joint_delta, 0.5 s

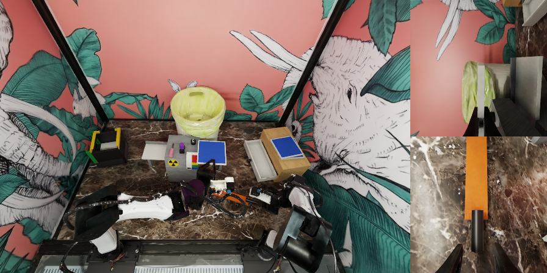R joints -31 73 33 -52 -35 -107, 192 -308 56, 28 50 -82, 94 -30 14, 37. L joints -69 98 54 44 -48 91, 278 -86 250, 92 -38 -3, -2 3 -100, 6. Camera -122 -35 904, 63 -3 -77, -1 -100 3

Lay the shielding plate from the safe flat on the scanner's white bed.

R500500500500500500499 L526640518653537507494
